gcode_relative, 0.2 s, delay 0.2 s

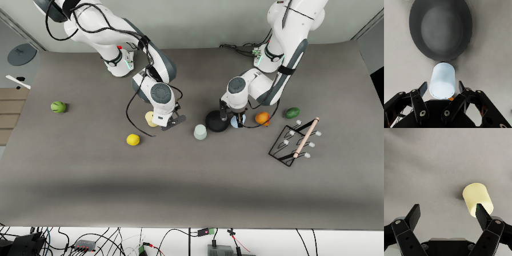R 432 -132 146, -23 -13 -97, 49 -87 0, 88. L 422 282 59, -1 26 -96, -100 0 1, 88. Camera 797 35 936, -34 -4 -94, 0 100 -4

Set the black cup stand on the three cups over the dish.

T1 G91 G1 X-4.6 Y-37.0 Z-20.3 A0.0 B0.0 C0.0 S88.1
T2 G91 G1 X1.1 Y-3.7 Z19.8 A0.0 B0.0 C0.0 S88.4
